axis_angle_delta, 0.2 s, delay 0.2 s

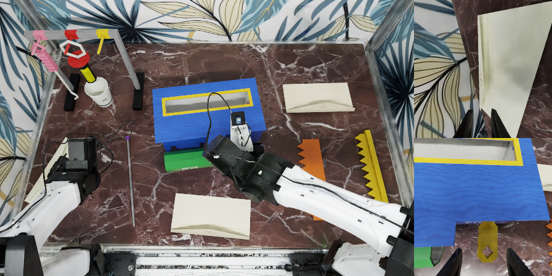R 282 -69 150, 65 0 -76, 9 -99 8, 54. L 245 425 70, 30 70 -64, -25 -59 -77, 23. Camera 3 1 867, 40 2 -92, 0 -100 -2

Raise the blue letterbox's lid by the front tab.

right position: -2.8 -1.9 0.5; rotation: -0.77 0.64 0.00 6.5; gripper: 5.4
left position: 0.0 0.0 0.0; rotation: 0.27 0.96 -0.10 0.1; gripper: 2.3
